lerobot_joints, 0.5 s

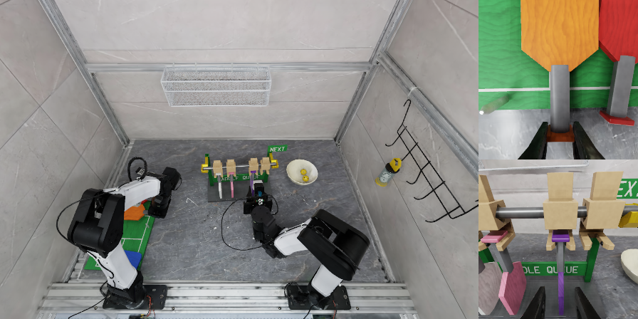R joints 48 94 23 64 42 5, 339 -99 151, 99 9 -9, 9 -100 -1, 30. L joints -14 102 60 -51 -22 -101, 302 296 36, 7 37 -93, 100 -7 5, 25. Camera -128 -44 890, 64 0 -77, 0 -100 0
{"right_j1.pos": 48.0, "right_j2.pos": 94.4, "right_j3.pos": 23.4, "right_j4.pos": 64.4, "right_j5.pos": 42.1, "right_j6.pos": 5.0, "right_grip.pos": 32, "left_j1.pos": -14.1, "left_j2.pos": 101.9, "left_j3.pos": 60.5, "left_j4.pos": -50.5, "left_j5.pos": -22.4, "left_j6.pos": -101.5, "left_grip.pos": 27}

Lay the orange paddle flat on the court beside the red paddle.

{"right_j1.pos": 47.6, "right_j2.pos": 95.5, "right_j3.pos": 23.3, "right_j4.pos": 64.0, "right_j5.pos": 42.6, "right_j6.pos": 5.2, "right_grip.pos": 31, "left_j1.pos": -13.7, "left_j2.pos": 103.5, "left_j3.pos": 60.0, "left_j4.pos": -51.3, "left_j5.pos": -24.5, "left_j6.pos": -102.1, "left_grip.pos": 0}
